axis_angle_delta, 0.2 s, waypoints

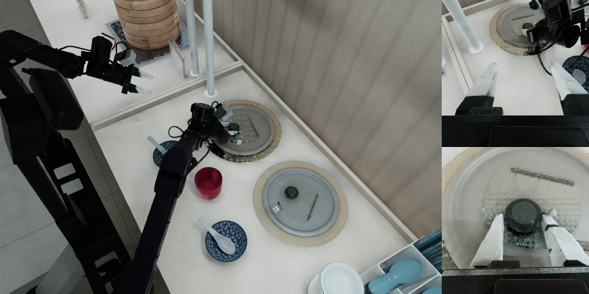R 561 -2 18, 86 -2 -50, -2 -100 0, 43. L 359 192 207, 74 -52 -42, -58 -82 0, 63. Camera 113 -559 920, 33 47 -82, 81 -59 -1

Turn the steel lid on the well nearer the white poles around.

right position: -0.1 0.3 0.0; rotation: 0.22 0.23 0.95 0.9; gripper: 3.0
left position: 0.0 0.0 0.0; rotation: 0.53 0.21 -0.82 0.5; gripper: 6.3
